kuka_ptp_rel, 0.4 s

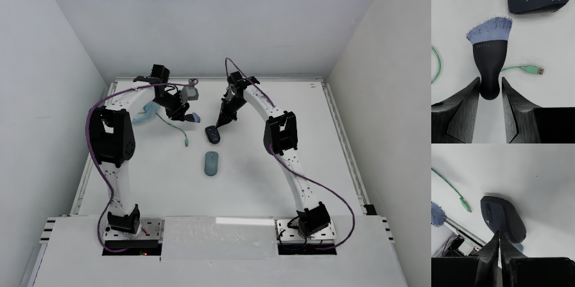R joints 21 160 150 -70 -36 34, 439 6 45, -11 60 -80, -17 -80 -58, 0. L joints -11 122 99 -49 33 59, 446 154 101, 16 -59 -79, -96 -26 0, 25. Camera -110 13 856, 49 0 -87, 0 -100 0

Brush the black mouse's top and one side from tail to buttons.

R: PTP_REL {A1 0.20, A2 0.17, A3 0.35, A4 -0.26, A5 0.53, A6 -0.01}
L: PTP_REL {A1 -0.02, A2 0.02, A3 0.09, A4 -0.07, A5 -0.01, A6 -0.01}
L: GRIP(0.0)
